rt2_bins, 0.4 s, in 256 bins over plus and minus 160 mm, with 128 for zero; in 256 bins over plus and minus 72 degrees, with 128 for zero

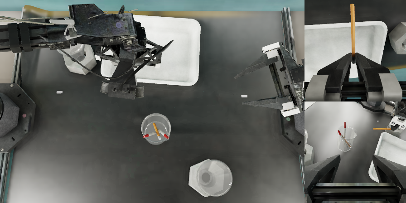R 29 -195 232, -19 90 -39, 92 30 25, 55. L 125 68 149, 10 8 -99, 9 99 9, 5. Camera -161 -1 813, 26 1 -96, 2 -100 -1

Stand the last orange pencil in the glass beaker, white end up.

0 128 128 128 128 128 128 47 68 92 159 116 86 107 255
